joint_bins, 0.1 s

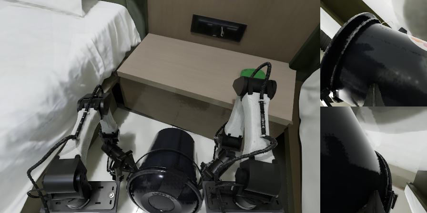R joints -13 170 53 -31 -34 -3, 61 -148 169, -56 70 -44, -62 -71 -34, 0. L joints 3 192 95 -78 49 -44, 127 109 163, -62 -78 -5, 61 -44 -66, 0. Camera -86 -2 914, 60 1 -80, 0 -100 -1

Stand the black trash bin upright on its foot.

129 129 128 120 133 128 0 124 125 118 131 128 128 0
